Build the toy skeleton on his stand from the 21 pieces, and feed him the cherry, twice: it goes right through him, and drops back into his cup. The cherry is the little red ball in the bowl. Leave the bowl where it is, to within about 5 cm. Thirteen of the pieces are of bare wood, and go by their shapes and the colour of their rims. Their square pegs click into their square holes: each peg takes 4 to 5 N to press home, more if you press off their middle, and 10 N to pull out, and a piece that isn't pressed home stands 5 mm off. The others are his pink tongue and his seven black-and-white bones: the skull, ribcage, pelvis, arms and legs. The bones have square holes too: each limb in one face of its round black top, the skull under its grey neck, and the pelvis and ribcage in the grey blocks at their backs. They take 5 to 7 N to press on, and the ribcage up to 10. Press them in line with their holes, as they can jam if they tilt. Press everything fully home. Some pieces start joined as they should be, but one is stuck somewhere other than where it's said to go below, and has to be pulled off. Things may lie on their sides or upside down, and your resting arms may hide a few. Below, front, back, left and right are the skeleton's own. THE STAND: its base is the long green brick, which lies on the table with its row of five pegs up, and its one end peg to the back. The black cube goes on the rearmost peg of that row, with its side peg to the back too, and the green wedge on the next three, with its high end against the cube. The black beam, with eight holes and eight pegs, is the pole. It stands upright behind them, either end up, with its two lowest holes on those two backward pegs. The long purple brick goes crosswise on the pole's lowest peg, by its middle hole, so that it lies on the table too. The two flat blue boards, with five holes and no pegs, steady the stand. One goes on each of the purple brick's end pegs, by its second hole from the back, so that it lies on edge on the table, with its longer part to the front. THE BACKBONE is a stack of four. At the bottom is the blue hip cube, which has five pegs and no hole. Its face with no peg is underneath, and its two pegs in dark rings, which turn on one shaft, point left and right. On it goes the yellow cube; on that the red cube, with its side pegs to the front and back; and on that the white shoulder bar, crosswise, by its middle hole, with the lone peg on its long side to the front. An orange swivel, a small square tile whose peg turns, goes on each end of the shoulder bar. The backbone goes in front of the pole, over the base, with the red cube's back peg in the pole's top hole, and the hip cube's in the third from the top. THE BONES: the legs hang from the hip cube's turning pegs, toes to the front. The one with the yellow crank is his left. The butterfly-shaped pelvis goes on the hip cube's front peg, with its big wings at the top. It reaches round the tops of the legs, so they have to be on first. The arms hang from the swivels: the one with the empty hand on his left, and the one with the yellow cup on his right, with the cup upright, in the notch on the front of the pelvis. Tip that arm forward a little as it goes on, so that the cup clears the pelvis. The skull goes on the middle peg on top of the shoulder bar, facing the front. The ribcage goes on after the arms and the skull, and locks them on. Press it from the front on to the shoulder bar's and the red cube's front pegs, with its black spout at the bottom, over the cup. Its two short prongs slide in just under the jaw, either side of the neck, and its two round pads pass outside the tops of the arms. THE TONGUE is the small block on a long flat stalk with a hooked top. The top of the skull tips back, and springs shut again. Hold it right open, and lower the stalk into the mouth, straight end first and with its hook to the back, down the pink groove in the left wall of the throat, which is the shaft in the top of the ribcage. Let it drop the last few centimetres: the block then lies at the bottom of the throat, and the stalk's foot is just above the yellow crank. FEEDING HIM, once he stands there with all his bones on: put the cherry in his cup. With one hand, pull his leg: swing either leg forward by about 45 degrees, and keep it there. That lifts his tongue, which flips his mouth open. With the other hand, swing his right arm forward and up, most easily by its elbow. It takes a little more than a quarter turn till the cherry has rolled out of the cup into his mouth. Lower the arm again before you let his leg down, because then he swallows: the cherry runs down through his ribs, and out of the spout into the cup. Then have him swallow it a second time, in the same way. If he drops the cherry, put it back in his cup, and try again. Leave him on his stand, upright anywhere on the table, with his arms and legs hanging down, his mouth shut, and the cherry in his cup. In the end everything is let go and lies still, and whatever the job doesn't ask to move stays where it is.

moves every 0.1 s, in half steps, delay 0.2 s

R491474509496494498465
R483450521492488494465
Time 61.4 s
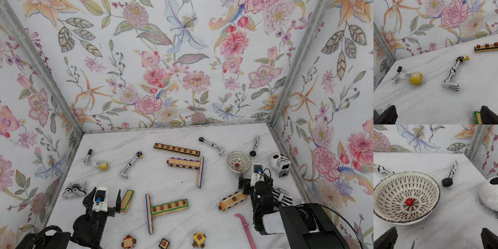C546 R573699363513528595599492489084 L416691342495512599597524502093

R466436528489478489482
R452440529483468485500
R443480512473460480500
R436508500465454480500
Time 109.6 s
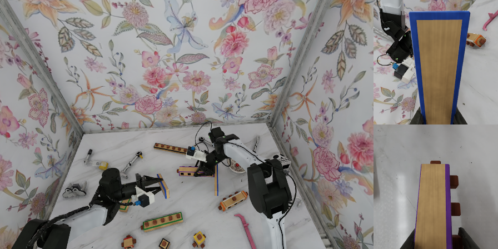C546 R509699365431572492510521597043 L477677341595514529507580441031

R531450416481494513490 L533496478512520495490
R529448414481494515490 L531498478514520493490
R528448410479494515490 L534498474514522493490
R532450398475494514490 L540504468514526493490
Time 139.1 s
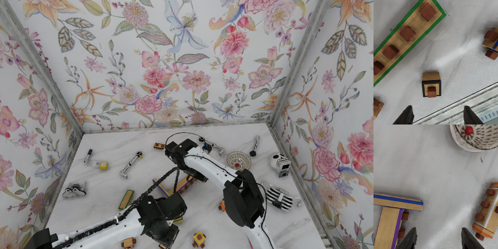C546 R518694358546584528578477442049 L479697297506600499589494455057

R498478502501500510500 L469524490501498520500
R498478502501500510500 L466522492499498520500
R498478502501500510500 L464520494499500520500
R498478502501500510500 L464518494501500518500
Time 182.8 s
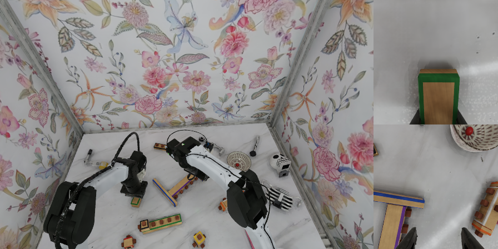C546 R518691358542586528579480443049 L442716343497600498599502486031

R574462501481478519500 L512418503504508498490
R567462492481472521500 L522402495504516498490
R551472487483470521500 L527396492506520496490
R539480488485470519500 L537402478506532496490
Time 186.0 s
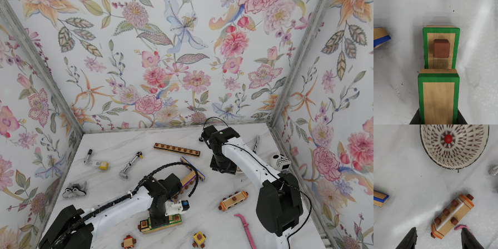C546 R541684356525595516591482464049 L470705315495600499527500404031

R498494502 L508486499503500490490
R496494502 L508486499502500492490
R496494500 L508484499500500492490
R496494500 L508484499500500492490
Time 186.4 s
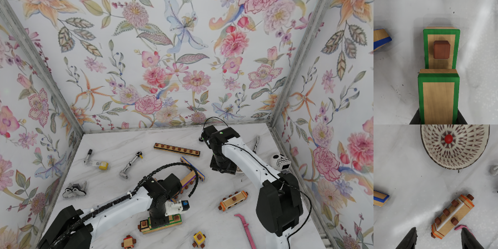C546 R541684356525595516592482464049 L471705315496600500527501404031

R496494502 L506484498500500492490
R498494502 L508484497500500492490
R498494502 L508486499500500492490
R498494502 L508484499500500492490
R496494500 L508484497500500492490
R496494500 L508484497500500492490
R496494500 L508484499500500492490
R498496502 L508486499500500492490
L508486497500500492490
L508486497500500492490
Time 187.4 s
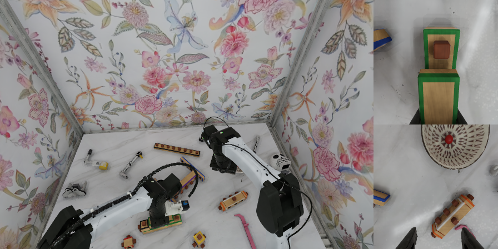C546 R541684356525595517592482464049 L471705315496600500527501404031

L504490496500502492490
L500494498500502492490
L498496496500502492490
L498496496500502494490
L498496496
L498494496
L498494496
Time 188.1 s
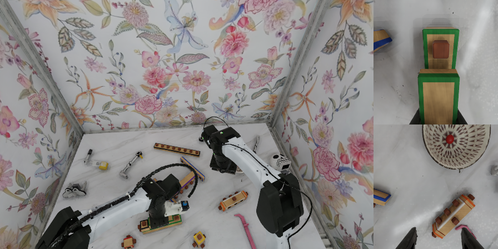C546 R540684356524596517592483464049 L471705315498600501526501403031

L498494496
L498494496
L498494496
L500494498
L502492502
L502492502
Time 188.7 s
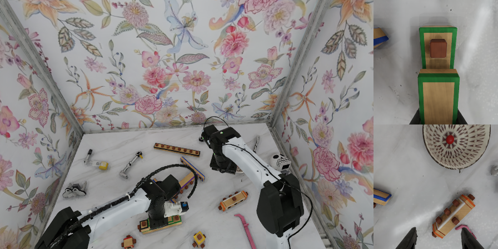C546 R540684356524596517592483464049 L470706314498600500526501403031

L504492502
L504492502
L504492500
L502498500
L500504500
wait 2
L502496502
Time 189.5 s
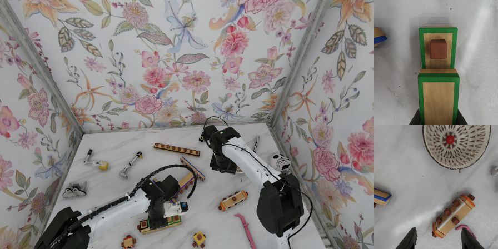C546 R540684356524596517592483464049 L470707314498600500526500403031

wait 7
L498502500500500500490
L496508498498500502490
L496512498
L496514496
L496516496
L496516496
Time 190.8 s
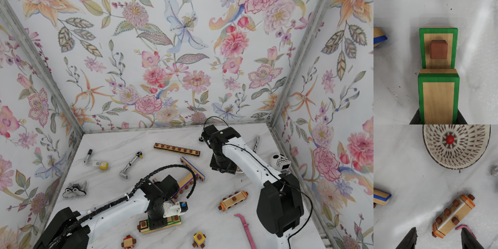C546 R540684356524596517592483464049 L470707314499600500526500403031

L496518496
L496518496
L496518496
L494518496
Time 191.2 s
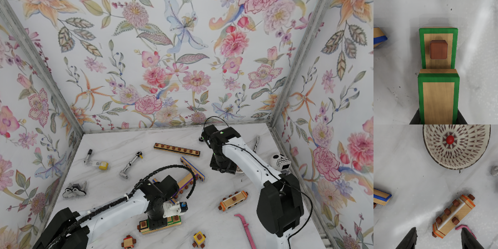C546 R540684356524596517592483464049 L470707314500600501526501403031

L493526492492500501490
L489532489488500499490
L485540485492500505490
L481550481497500512490
L475554476485500521490
L472558470472502528490
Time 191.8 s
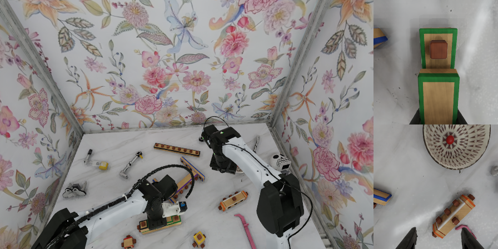C546 R540684356524596517592483464049 L470707314503600501526501403031

L477544479480500527490
L485530485497500522490
L485526485496500508490
L485528487490500499490
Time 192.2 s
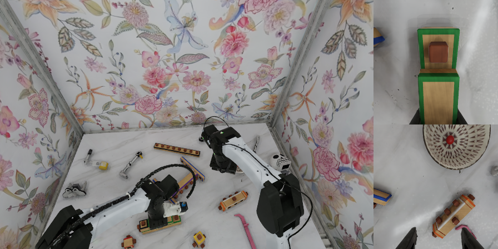C546 R540684356524596517592483464049 L470708314499600499526499403031

L481540481492500505490
L477550477493500512490
L487532487495500510490
L496510498496500508490
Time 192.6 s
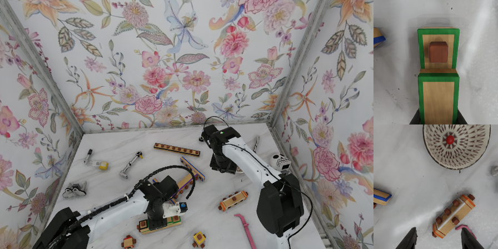C546 R540684356524596517592483464049 L470708314501600501526501403031

L498500502496498506490
L502492506498498502490
L503492508
L505494508
L505494508
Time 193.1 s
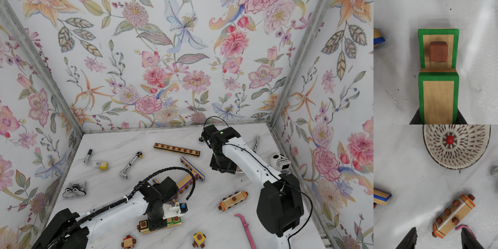C546 R540684356524596517592483464049 L470708314501600502525501403031

L506494506
L506494506
L506494506
L506494506
L506494506
L506494506
L504496504
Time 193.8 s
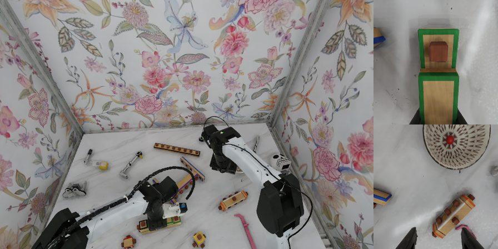C546 R540684356524596517592483464049 L470708314501600501526501403031

L502498502
hold
hold
hold
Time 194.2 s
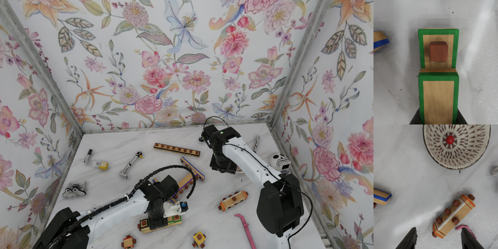C546 R540684356524596517592483464049 L470707315501600501526501403031

hold
R489510511498486506509 L500498502500500500516
R476520525493472514509 L498500500500500500516
R468528536491460521505 L498500500500500500515
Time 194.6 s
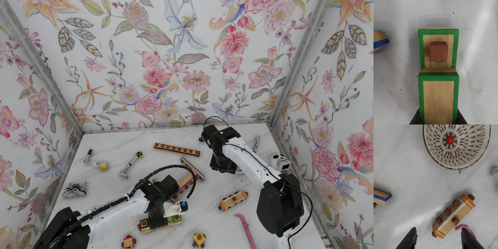C546 R540684356524596517592484465053 L470707315501600501526501403031

R463536544489454523500 L496502498
R461548546487450523500 L496482498
R457554545489446523500 L494462498
R457550545491446523500 L494444498
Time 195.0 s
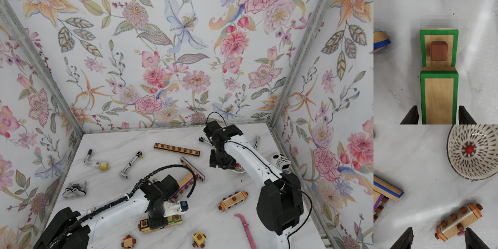C546 R536685362510598519598493484057 L471707315501600501526501403046

R457544547494444526500 L492436496
R457540549498444526500 L490450493
R459542548500444526500 L489470491
R459542546504444526500 L487488489
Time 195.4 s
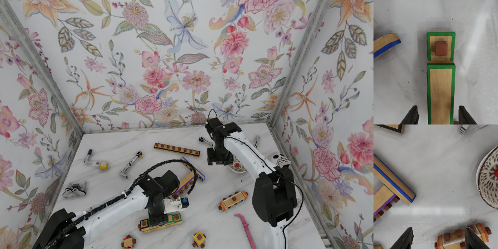C546 R531689370493598518599505512057 L471699316501600502526501403046

R459542548506444526500 L490494493
R461538548508444527500 L492494496
R461536552510446527500 L494494496
R463534550514446527500 L494494498
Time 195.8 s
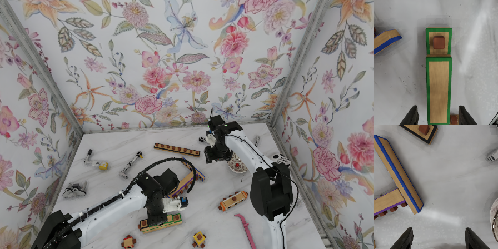C546 R528692376480596518593513534057 L471698315500600500526500403046

R463534548516446527500 L494494498
R463534546518446527500 L494494498
R463532548520446527500 L496494498
R465532548522446527500 L496494498
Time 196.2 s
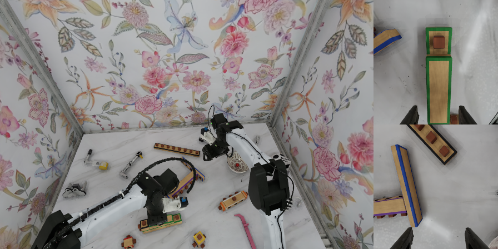C546 R524695384464591519579519559057 L470698315500600500526500404046

R467530548524448528500 L496494498
R467530546526448526500 L496494496
R469528544526450526500 L496494498
R467528542528450526500 L496496498
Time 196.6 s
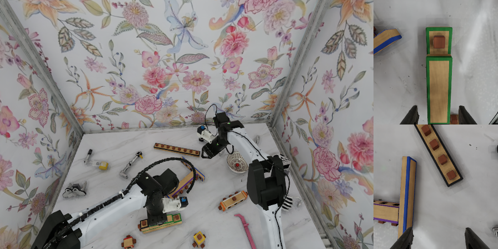C546 R522697391452586520563518575057 L470698315500600501526501404046

R469530542530450526500 L496498496
R470530538531454524500 L496500496
R472530532527460524500 L496498496
R474528526523466521500 L496500498
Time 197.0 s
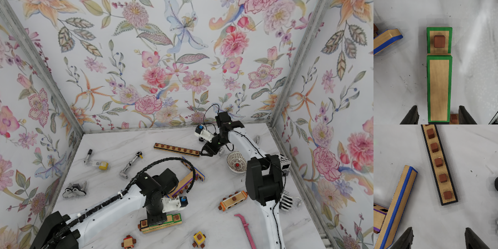C546 R519700398440577520542509590057 L470698315500600501526501404046

R477524519517474517500 L496500496
R479524515511480515500 L496500496
R479526513507484514500 L496500498
R479530513505486512500 L496500498
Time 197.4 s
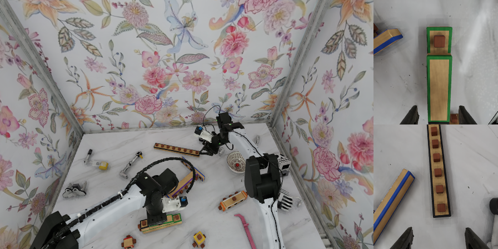C546 R517700401435573520532503595057 L470698315500600501526501404046

R479536511505486512500 L496500496
R482534507503488512500 L496500496
R484530503499490510500 L498500496
R486526501497492510500 L496500496
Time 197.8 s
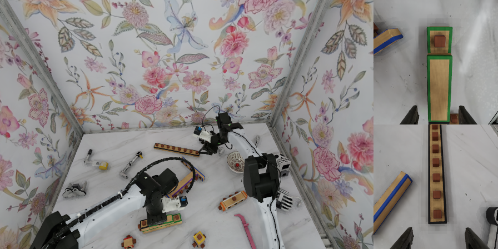C546 R515702403432571520527498596057 L470697315500600501527501404046

R486526499495494510500 L496500496
R488526495495496510500 L498500496
R488528495494496508500 L496500496
R490528493494496508500 L496500496
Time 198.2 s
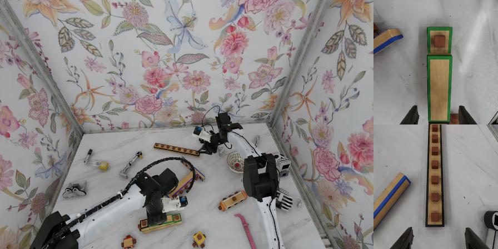C546 R515701404432570521526497596057 L470697315500600501527501404046

R491528491494496508500 L498500496
R491528491494496508500 L498500496
R491530491494496508500 L496500496
R491530491492496507500 L496500496
R491530491492496507500 L498500496
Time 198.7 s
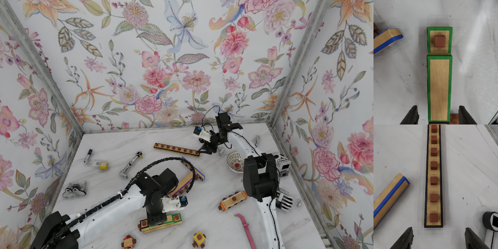C546 R515701404431570521526496596057 L470697315500600501527501404046

R491530489492496507500 L498500496
R491530489492496507500 L496500496
R478542493492496507500 L496500496
R464556496492496507500 L496500496
R456568499492496507500 L496500496
R452574499490496507500 L498500496
R456562497490498507500 L496500496
R462548502494498508500 L496502496
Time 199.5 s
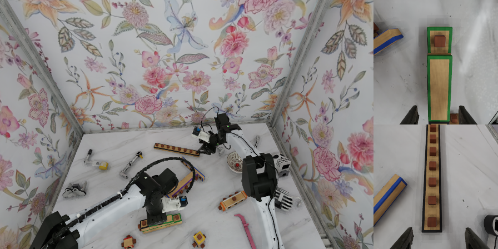C546 R511707405431570520525498597057 L470697315501600502527501404046

R470536506496500508500 L496504496
R471536508496500506500 L496504496
R472542502494500506500 L496504496
R472544498494500506500 L496504496
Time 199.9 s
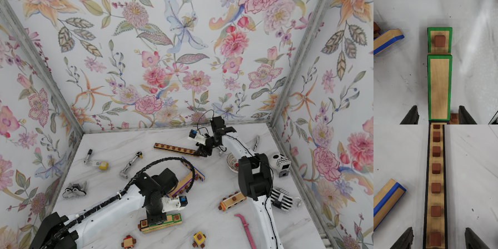C546 R509709406430569520525497597057 L470697315501600502527501404046

R474544496494500504500 L496504496
R476546499494500504500 L498504496
R478552497492500503500 L498504498
R482550497492500503500
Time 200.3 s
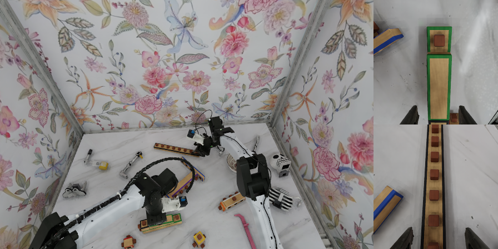C546 R506710406430568521525497597057 L470697315501600501526501404046

R486542497492500503500
R486532497494500504500
R486530497494500504500
R488530497494500504500
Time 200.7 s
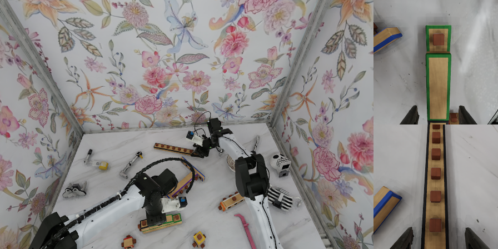C546 R505712406430568520525498597057 L470697315501600501526501404046

R488530497494500502500
R488530497494498502500
R488532495494498502500
R489538491492498501500
R489542487490498501500
R489542487490498501500
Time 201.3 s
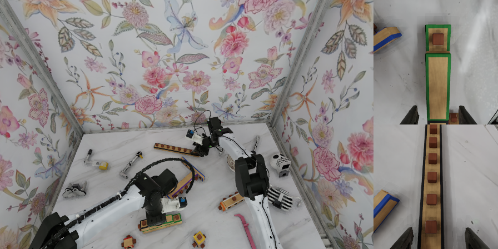C546 R505710408430568521526496597057 L470697315500600501526501403046

R489542487490498501500
R489542487490498501500
R500500500500500500500
R500500500
R502490502
R500488502
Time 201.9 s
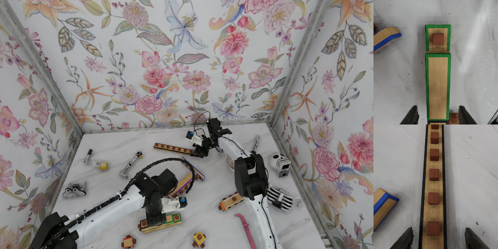C546 R505713407430568520525498597057 L470697315500600501526501403046

R500492502
R500498500500500500500
R500500500
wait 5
R498504498
R496510496498500502500
R496510498
R496508498
R496508498
R496510498
R496508498
R496508498
R496508498
R496510496
R496508498
R496510496
R496510496
R496508496
R496510496
R498510496
R498510496
R498510496
R496514494
R494518494496500502500
R495520492494500502500
R493522492494500502500
R495520492494500502500
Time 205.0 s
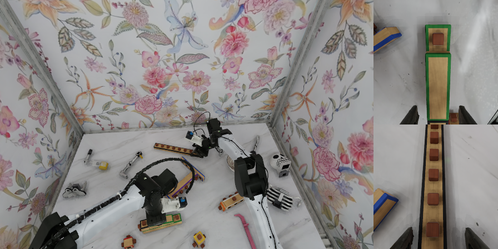C546 R505713407430568520526498597057 L470697315500600501526501403046

R495518492494500502500
R496514494
R498514494
R496512494
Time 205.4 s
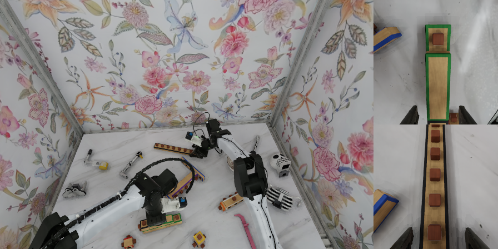C546 R504714407430568520526499597057 L470697315500600501526501403046

R496510494
R498510494
R496510494
R496510494
R496510494
R496510494
R496510494
R498510494
R498510494
R498510494
R498510494
R498510494
R498510494
R498510494
R498510494
R498508496
R498506496
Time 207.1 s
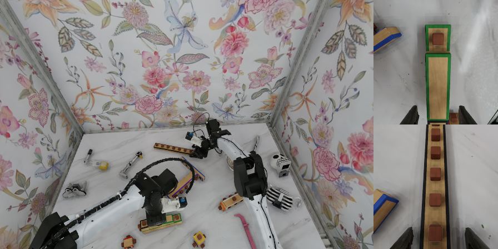C546 R504715406430569519526500597057 L470697315500600501526501403046

R498502498
hold
hold
hold
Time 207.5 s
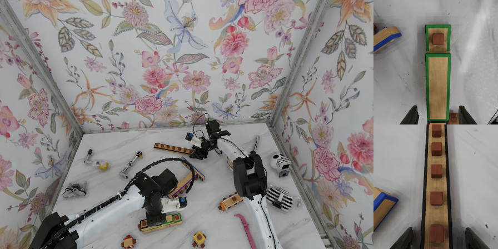C546 R504716406430569519526500597057 L470697315500600501526501403046

R498498498500498502460
R498498498500498502460
R498498500500498502463
R500498500500500502470
R500498500500500500470
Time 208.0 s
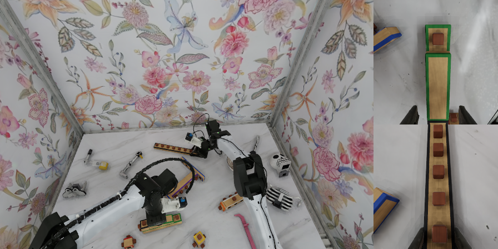C546 R504716406429568518526501597031 L470697315500600501526501403046

R500498500500500500470
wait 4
R500480500 L485486523506498502525
R498462500 L471472546514496507525
R498444500 L458458566519494509513
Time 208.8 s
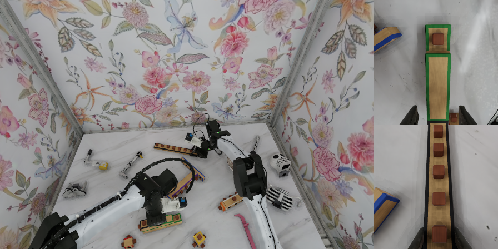C546 R504716406429568518526501597031 L469697316500600501527501404064

R498444500 L472460556520496505500
R486428497508494502490 L468458556520498507500
R477414489512488503490 L460454558521498509500
R465392486516484505490 L451444571525496512500
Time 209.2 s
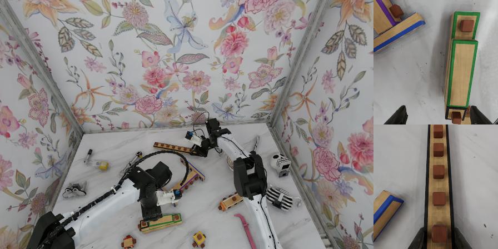C546 R504713405430569516526503597031 L463694322496600506530507405071

R469396490518486505490 L464452558521496509500
R461398482522480507490 L461452554521496511500
R458402473523476509490 L453452553521496513500
R448394467527470512490 L440444562523494513500
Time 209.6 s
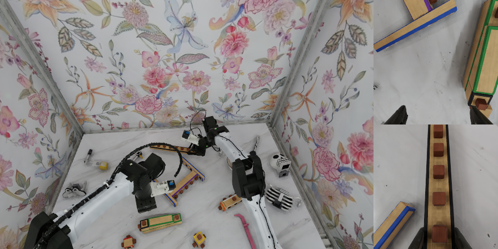C546 R499709403429569513520502598031 L457689330492599514532516407071

R457396475525476512490 L453452551519496511500
R458402469527474512490 L451452549519496513500
R458412465527472512490 L445452549519496515500
R454416461529470512490 L432446556523492517500
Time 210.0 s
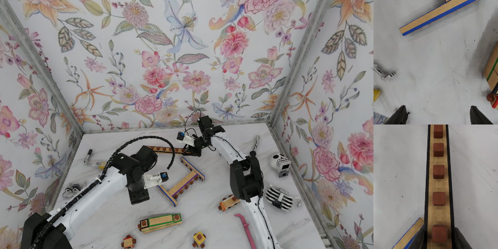C546 R492703398426567509509497600031 L449684336486597520534524409071

R460420473527476512490 L447456547519494513500
R452420465531472514490 L447462545519494515500
R445420456535466516490 L443464547519494515500
R454422463533470516490 L451464543517496513500
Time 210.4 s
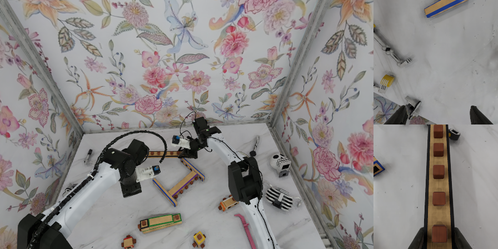C546 R485702391424565503496491599031 L439680342478594524536531412071

R444422458535466518490 L461474544517496511500
R447426457537466520490 L478482539516500507500
R454430461533470518490 L486488537516500505500
R458434463533472518490 L490490531514500505500
